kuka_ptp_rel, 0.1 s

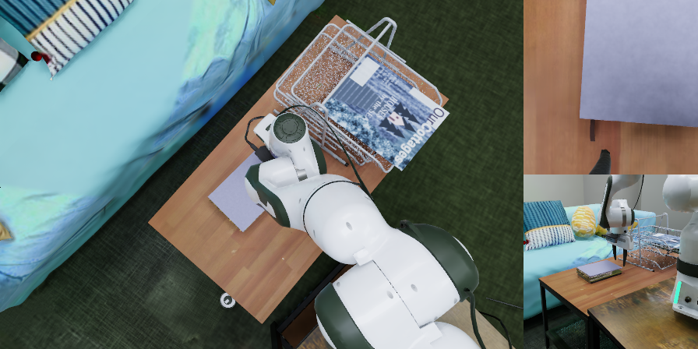R joints -6 44 -9 -110 15 156 -73, 578 -170 57, 1 -2 -100, 100 3 1, 75. Camera 456 31 1168, 12 -10 -99, -70 -71 -1

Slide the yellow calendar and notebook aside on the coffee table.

PTP_REL {A1 -0.10, A2 0.53, A3 0.16, A4 0.33, A5 -0.02, A6 0.25, A7 -0.03}
GRIP(76.0)
